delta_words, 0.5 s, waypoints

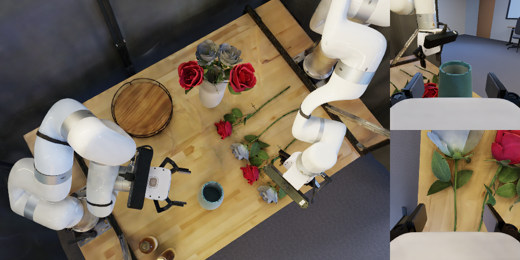R 348 1169 180, 0 100 0, -70 0 72, 88. L -17 1030 110, 99 3 -13, -13 0 -99, 88. Camera 1258, 0 96 28, 100 0 0

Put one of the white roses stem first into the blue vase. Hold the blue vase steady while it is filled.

R down 17 tipaway 0 close 60 L right 22 down 13 near 4 tipaway 0 open 1
